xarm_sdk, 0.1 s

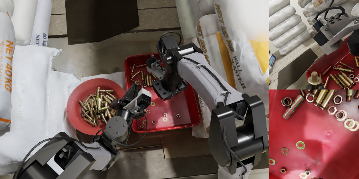R 388 -146 175, 0 13 -99, 46 -88 -11, 11. L 402 -44 232, 93 -37 0, -32 -80 -51, 9. Camera 52 -21 934, 44 -3 -90, -10 -99 -2
right.set_servo_cartesian([388.2, -145.9, 174.6, -173.7, -3.5, 27.3])
right.set_gripper_position(103)
left.set_servo_cartesian([401.7, -44.1, 232.4, -90.5, -59.4, -111.3])
left.set_gripper_position(83)

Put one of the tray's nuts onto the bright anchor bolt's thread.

right.set_servo_cartesian([387.4, -135.9, 222.5, -172.7, -11.2, 40.5])
right.set_gripper_position(0)
left.set_servo_cartesian([401.7, -44.0, 232.4, -90.5, -59.4, -111.2])
left.set_gripper_position(0)
